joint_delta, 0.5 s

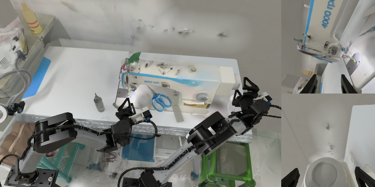R joints -54 139 96 42 -58 91, 471 -653 133, 100 7 -1, -1 4 -100, 93. L joints -66 127 66 60 -66 67, 338 -137 108, 100 0 -1, -1 -36 -93, 42. Camera -164 -241 931, 56 6 -83, 10 -99 0

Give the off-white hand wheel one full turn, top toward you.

R453334491128506300501 L500500500500500500501
